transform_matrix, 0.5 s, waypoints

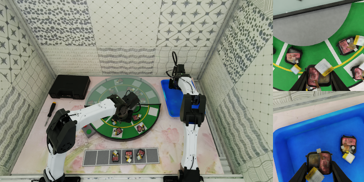R 602 -355 56, 50 -10 -86, -19 -98 0, 43. L 322 0 89, 28 -1 -96, -14 -99 -3, 42. Camera -110 -61 874, 63 -1 -77, -1 -100 1
right matrix: 0.844 -0.186 0.503 0.602 -0.158 -0.983 -0.098 -0.355 0.512 0.003 -0.859 0.056; gripper: 0.043
left matrix: 0.951 -0.140 0.276 0.322 -0.143 -0.990 -0.010 0.000 0.274 -0.030 -0.961 0.089; gripper: 0.042

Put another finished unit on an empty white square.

right matrix: 0.827 -0.196 0.527 0.600 -0.167 -0.981 -0.102 -0.354 0.537 -0.003 -0.844 0.079; gripper: 0.024
left matrix: 0.954 -0.151 0.259 0.320 -0.150 -0.988 -0.026 0.000 0.260 -0.014 -0.966 0.112; gripper: 0.024
